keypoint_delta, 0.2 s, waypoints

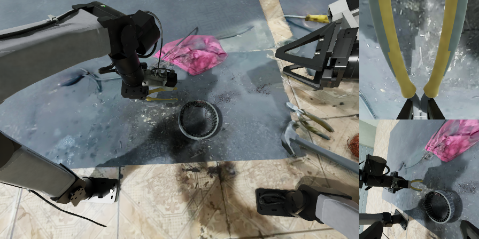R 211 282 224, -75 50 43, 61 78 14, 92. L -136 456 248, -2 100 -2, 6 -2 -100, 16. Camera 539, -3 94 34, 100 3 0

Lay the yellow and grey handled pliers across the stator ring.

R500500500497497499503504501 L530474474499501533495497500
